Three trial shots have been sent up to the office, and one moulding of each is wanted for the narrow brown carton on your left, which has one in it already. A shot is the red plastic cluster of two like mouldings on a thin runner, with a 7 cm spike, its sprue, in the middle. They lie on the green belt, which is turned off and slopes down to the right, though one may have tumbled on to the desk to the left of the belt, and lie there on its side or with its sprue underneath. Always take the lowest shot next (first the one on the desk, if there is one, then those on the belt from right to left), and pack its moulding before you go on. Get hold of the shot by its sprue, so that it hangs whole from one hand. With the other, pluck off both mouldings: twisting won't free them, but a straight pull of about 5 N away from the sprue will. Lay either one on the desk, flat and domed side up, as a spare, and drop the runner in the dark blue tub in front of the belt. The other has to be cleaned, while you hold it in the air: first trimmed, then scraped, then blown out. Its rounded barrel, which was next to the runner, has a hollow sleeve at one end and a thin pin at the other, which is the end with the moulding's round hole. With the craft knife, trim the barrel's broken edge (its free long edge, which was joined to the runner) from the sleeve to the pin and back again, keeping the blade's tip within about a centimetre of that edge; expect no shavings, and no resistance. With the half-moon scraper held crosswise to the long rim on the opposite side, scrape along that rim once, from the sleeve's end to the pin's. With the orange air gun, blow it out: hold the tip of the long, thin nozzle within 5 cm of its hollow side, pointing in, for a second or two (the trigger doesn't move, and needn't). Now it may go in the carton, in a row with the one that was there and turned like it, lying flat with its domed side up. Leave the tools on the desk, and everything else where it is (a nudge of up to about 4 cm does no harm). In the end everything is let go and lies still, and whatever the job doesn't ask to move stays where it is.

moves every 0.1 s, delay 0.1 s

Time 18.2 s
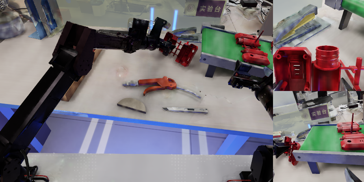C547 R575579347503508600597525495082 L532612427576539552558493419069

R466490509484486533492 L485445477489493491490
R467490509482487532490 L487445471482489486490
R467491509481488532493 L488455467476486483490
R467491509479490531490 L487468462472484482490
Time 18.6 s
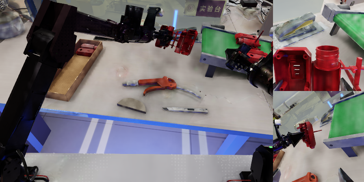C547 R563575352479524595579561502068 L526598417575542551564472429069

R468492509478491530493 L485472461471483481490
R468492509476492529490 L482473460472483481490
R468494509475493529493 L480475459473482481490
R468494509474494528490 L478479458473481481490
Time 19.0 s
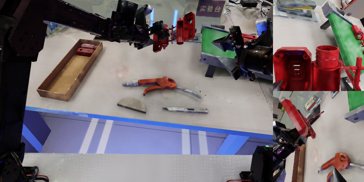C547 R553574356460537584556583490057 L520592403573547549568440457069

R469495509473495527493 L478482457473481481490
R470495509471496526490 L476487456473481480490
R470496509470496525493 L474491455474480480490
R470498509469496523490 L472496455474480481490
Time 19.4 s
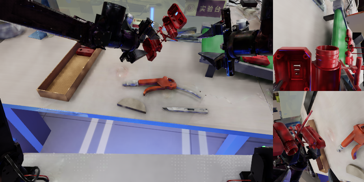C547 R542572361442545568527589464045 L511589384572551548558419500069

R471498508468497522493 L472498456475480482490
R469501509470498519492 L478499467481484485490
R466504509471498518495 L484500477486488488490
R468508509481498512500 L492498490494493493490
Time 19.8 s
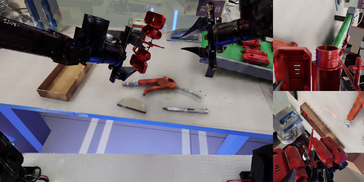C547 R530574367425549545504571429033 L499590366570554547536417542069

R470508510492499506500 L498494498499497497490
R482502507 L501493502
R494497505 L501493502
R500496503 L501493503503499499490
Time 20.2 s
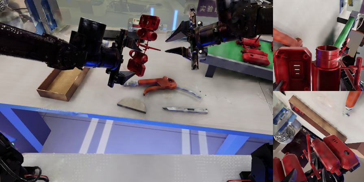C547 R520578370421548538500562421032 L498591364570554547531418548069

R500496502 L501493503503499499490
R500497501 L501494502
R500497501 L501496501
R500498500 L500498501
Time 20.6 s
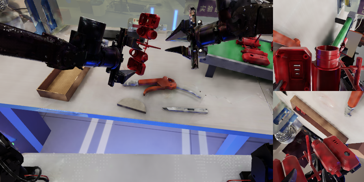C547 R520578370421548538500562421032 L498590364570553548530417547069

R500498500
hold
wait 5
R492502504499500501500
R483504508
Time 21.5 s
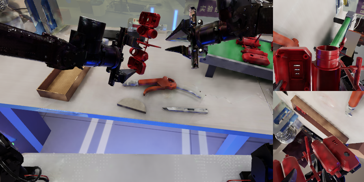C547 R520577370421548539499562422032 L498589364570552549530416546069

R477508511499500502500
R477511511
R482509509
R487506506
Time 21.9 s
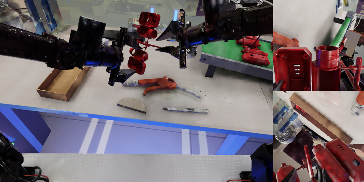C547 R513580374420547538499562421032 L498589364570552549530416546069

R494503504
R497503502
R499502501499500500468
R499502500499499500468
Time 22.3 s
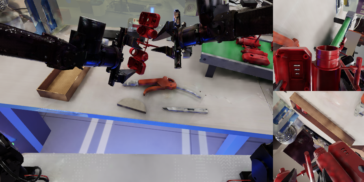C547 R510580375420546539498562421025 L498589364570552549530416546069

R499503500499499500482
R500503500
R500502499
hold
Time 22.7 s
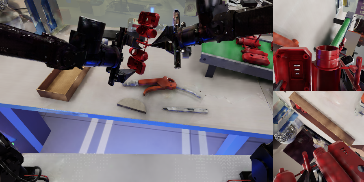C547 R510581375420546538498562421004 L498589364570552549530416546069

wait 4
L501500500500501500514
L501500500500501500514
L501499500500501500513
L501498501
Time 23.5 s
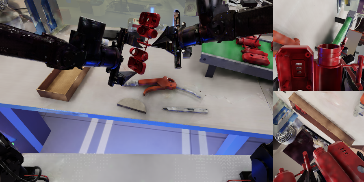C547 R510581376420546538498561421004 L498590364570553548531417546080

L501498501
L501498501
L500498501
L491492495
L483487488
R498501498507497497497 L473481481500499500500
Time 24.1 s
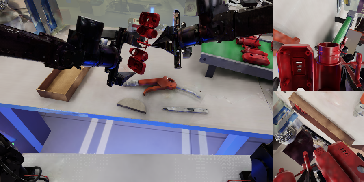C547 R510581375420546538498561421004 L496588363570552548530416546081

R496501496514493495497 L468482476498499501500
R495499495524489492497 L466491484487497503500
R493496495531487490497 L468498495477494504500
R493495495534485489497 L471500503469491503500
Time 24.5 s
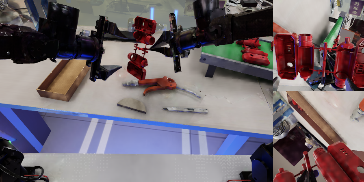C547 R508583373419547536512573433004 L486577359570553548528418550082

R493495496535485489497 L473501504465489502500
R494495496535485490497 L479504503463488500500
R493495495536485490497 L484505501463487499500
R493495495536486490497 L493507501463485499500
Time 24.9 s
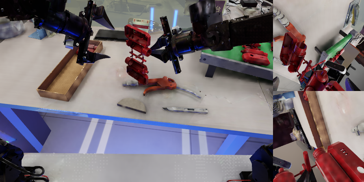C547 R504583369418544537534589470004 L478573364564569535519442579082

R493494495536486489497 L500508502464484500500
R494494495536486489497 L501509497475490501500
R494494495536486490497 L498509492486495501500
R494495494536486490497 L497507491493498501500
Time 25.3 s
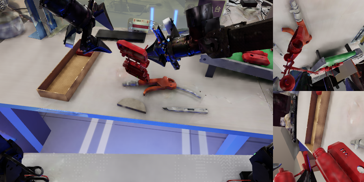C547 R501583365417541538549586514004 L478572367560577520506470595082

R494494495536487490497 L498505494496499501500
R495493495536487490497 L505508498485494501500
R495493495537487490497 L512511503474488502500
R495494494537487490497 L512513502473486502500
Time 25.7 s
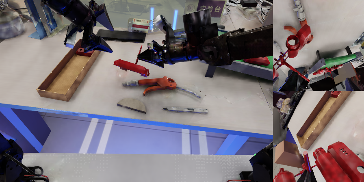C547 R499583361416538538553568551004 L479572367559578518504475597082

R495494494536487491497 L508512497477488503500
R495493495536488491497 L503507495486493502500
R495492494537488491497 L500505494492497501500
R496492496532491493497 L498503494496498501500
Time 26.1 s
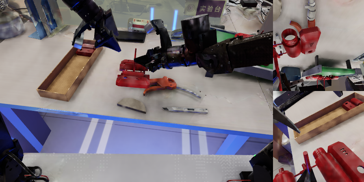C547 R496583356413534537546528584004 L484575370556583506491499600082

R497492498526493494497 L498503495497499501500
R499493501516497497497 L498503496497499501500
R501494502508499500497 L498503496
R501494504504501501497 L498503496
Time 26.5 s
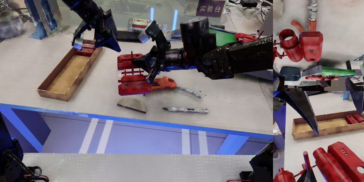C547 R495583354412532536539502592004 L484575369556583505490501599082

R501494504503501501497 L499502498
R501494504502501501497 L499502499
R501493504 L500501499
R501494503
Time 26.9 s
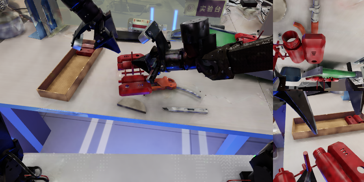C547 R495583354412532537539501592004 L483576368555583504490503599082

R500496502
R500498502
hold
hold
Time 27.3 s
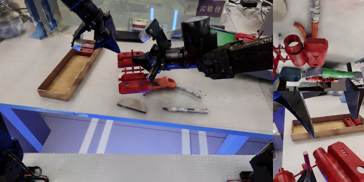C547 R495582355412531538539500592004 L483576368555583504489503599082

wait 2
L507511498500501500500
L514522496500502500500
L518525499
L517524503
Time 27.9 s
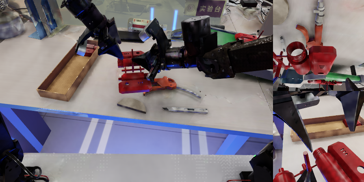C547 R495582355412530538539499592004 L486581366555584501491504600082

L513520505
L511516505
L506508504
L503504502
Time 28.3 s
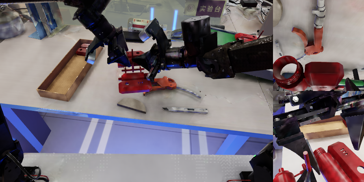C547 R495582355412531538539500592004 L491588367555583502491503600082

L501502501
hold
L500501501500500500460
L500501501500500500460
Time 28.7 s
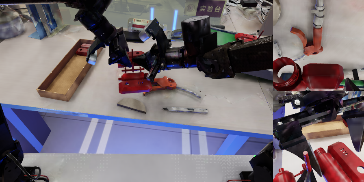C547 R495582355413531538539500592004 L491589367555583502491503600076

L500501501500500500460
L500501501500500500460
L500500501500500500460
L500500501500500500460
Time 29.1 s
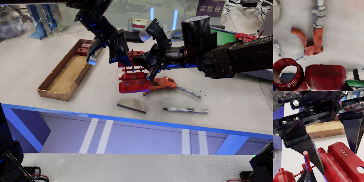C547 R495582355413531538540500592004 L492589367555583502491503600068

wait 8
L498499510
L497499521
R499500498 L499501537501497500490
R498500495 L499502550503493501490
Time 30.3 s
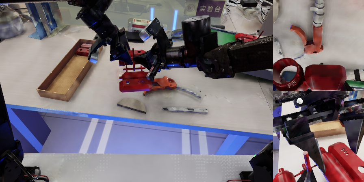C547 R495582356413530539541499591004 L492589371556583500492506599068

R500501498 L514517552500489501490
R503502505500503499497 L531531546496487501490
R503503505500503499497 L538546532494489501490
R503502504 L537548519494492501490
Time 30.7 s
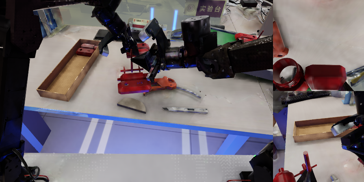C547 R494581354412530536538500593004 L499598391553585507478505597068

R502502502 L525540508496495500490
R501502501 L514533503
L505522502
L503519502
